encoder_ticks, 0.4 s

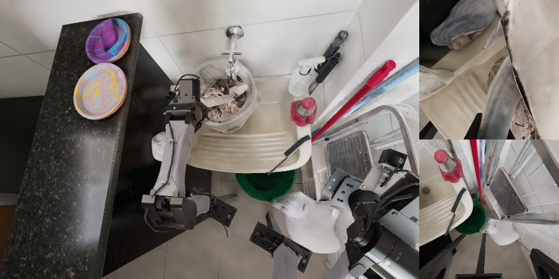R joints -13 76 99 -85 -4 -12, 269 -192 512, 47 -1 -88, 1 -100 2, 92. L joints 24 87 78 -63 -11 -50, 289 321 373, 18 31 -93, 96 -25 11, 17. Camera 156 3 1080, 10 31 -95, 46 -86 -23
1904,2909,3176,1077,1997,1914,92,2323,3039,2935,1336,1919,1474,17

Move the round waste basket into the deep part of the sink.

1904,2909,3176,1077,1997,1914,92,2322,3040,2936,1352,1922,1471,0
